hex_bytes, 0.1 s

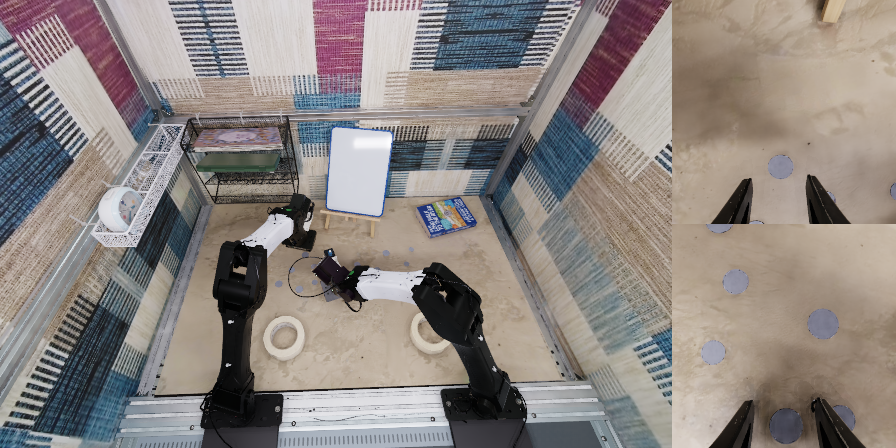R -21 887 464, -19 85 50, 94 1 35, 41. L -128 856 602, 7 95 31, 97 0 -24, 40. Camera 908, -1 78 63, 100 2 0

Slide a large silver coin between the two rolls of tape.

7F880480F7F77F87EEC0680080080080080080091F
